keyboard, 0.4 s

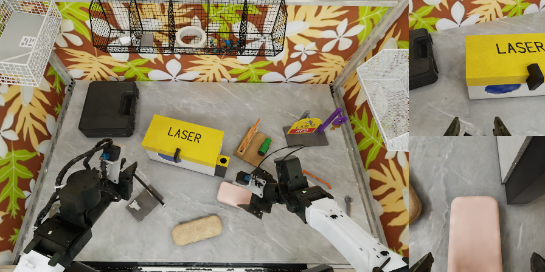R 137 761 190, -62 76 22, 33 -1 95, 92. L -199 626 232, 28 49 83, 95 0 -32, 32. Camera 834, 1 89 46, 100 -1 0

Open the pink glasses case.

R> f1
